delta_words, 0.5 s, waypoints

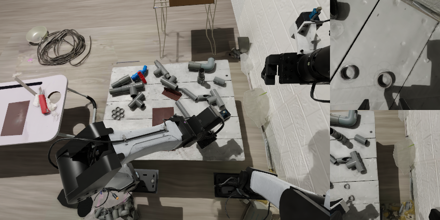R 267 395 260, 1 89 45, 100 1 -5, 95. L 97 654 184, 42 87 24, 49 0 -87, 33. Camera 700, -10 91 40, 99 11 0

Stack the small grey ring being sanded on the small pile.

R right 0 L right 17 down 30 away 9 tipaway 0 open 1
